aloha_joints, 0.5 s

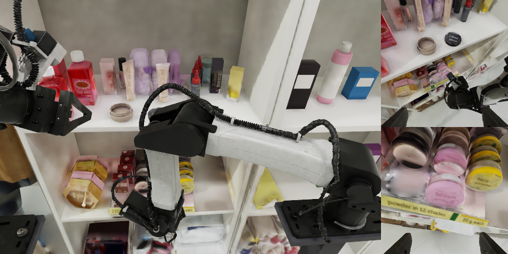R joints 67 177 83 23 46 44, 263 1 -285, 75 -7 -66, 14 -96 26, 74. L joints -52 22 21 -36 -14 -18, 162 169 146, 67 -47 -57, -50 -86 12, 79. Camera -256 4 421, 79 -11 -60, -10 -99 5
[-0.909, 0.377, 0.375, -0.630, -0.244, -0.315, 0.84, 1.168, 3.086, 1.449, 0.398, 0.798, 0.771, 0.78]

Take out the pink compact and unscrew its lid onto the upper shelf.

[-0.909, 0.377, 0.375, -0.630, -0.244, -0.315, 0.85, 1.146, 3.111, 1.488, 0.473, 0.829, 0.752, 0.79]
